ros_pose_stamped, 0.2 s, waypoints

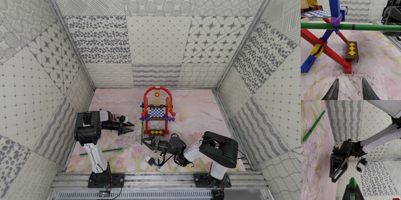R 177 91 152, 28 96 -1, 2 0 100, 8. L 292 175 89, 0 -97 -23, -100 0 3, 37. Camera -118 57 881, 64 -1 -77, 0 -100 0
right_pose: {position: {x: 0.1772, y: 0.0914, z: 0.1518}, orientation: {x: 0.106, y: 0.701, z: 0.699, w: 0.092}}
right_gripper: {position: 0.0083}
left_pose: {position: {x: 0.2918, y: 0.1749, z: 0.0886}, orientation: {x: 0.562, y: -0.547, z: 0.431, w: 0.446}}
left_gripper: {position: 0.0373}

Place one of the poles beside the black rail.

right_pose: {position: {x: 0.1843, y: 0.0912, z: 0.1510}, orientation: {x: 0.100, y: 0.703, z: 0.699, w: 0.085}}
right_gripper: {position: 0.0000}
left_pose: {position: {x: 0.2919, y: 0.1748, z: 0.0888}, orientation: {x: 0.562, y: -0.547, z: 0.431, w: 0.446}}
left_gripper: {position: 0.0384}
